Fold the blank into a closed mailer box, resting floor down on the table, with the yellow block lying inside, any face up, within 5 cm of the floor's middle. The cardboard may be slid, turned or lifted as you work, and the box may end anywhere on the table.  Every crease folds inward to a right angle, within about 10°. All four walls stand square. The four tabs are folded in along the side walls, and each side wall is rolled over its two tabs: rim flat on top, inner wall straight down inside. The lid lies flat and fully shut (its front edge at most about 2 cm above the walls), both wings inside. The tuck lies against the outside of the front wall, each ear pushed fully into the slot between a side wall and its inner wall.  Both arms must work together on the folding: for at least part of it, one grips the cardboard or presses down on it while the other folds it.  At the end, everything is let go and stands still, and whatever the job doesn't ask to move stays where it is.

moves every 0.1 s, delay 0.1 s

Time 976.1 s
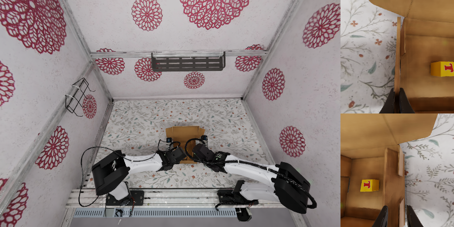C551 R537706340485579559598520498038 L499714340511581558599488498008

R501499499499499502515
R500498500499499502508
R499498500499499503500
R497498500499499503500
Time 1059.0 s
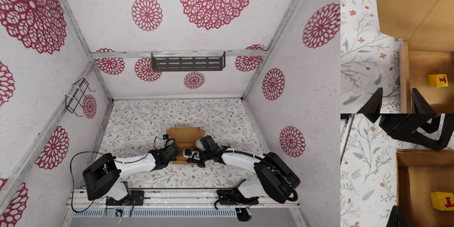C551 R521711327427568502503501600002 L496708344517575563598483495043

L503489500
L503493501
L503493501
L503493501
L503493501
L503493501
L504493501
L504493501
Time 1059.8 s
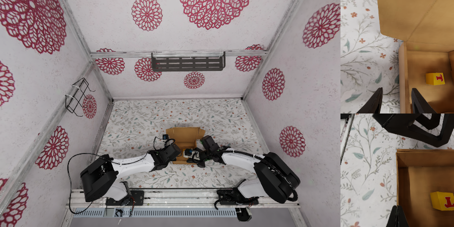C551 R521711327427568502503501600002 L496707344517575564598482494043

L504493501
L503494502
L503494502
L504494502
R500500500500500500526 L498491500504504498500
R500500500500500500526 L493489498506509497500
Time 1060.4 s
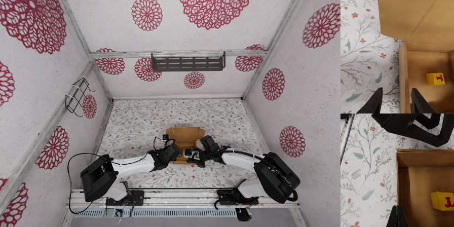C551 R521711327427568502503501600007 L496706344517575564598483494043

R500500500500500500516 L488488496508514495500
L488490496509517495500
R503496500 L490491497509519495500
R506492500 L494490496510521495500
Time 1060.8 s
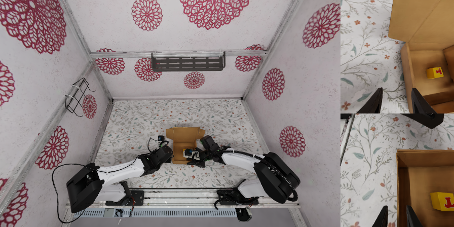C551 R521711327427568502503500600027 L490703342527569567596479483043

R509489500 L497490500510522494500
R509485499 L500491503510522494500
R512481499 L502492506510523494500
R515477499 L505493505511524494500
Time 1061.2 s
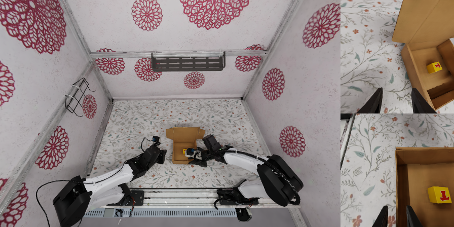C551 R524709327427568503504500600027 L485702342541562567591477466043

R517476498 L505491504512525494500
R518476496 L506489503512526493500
R526477494 L507487502512524493500
R534477494498499499500 L509486501512523493500
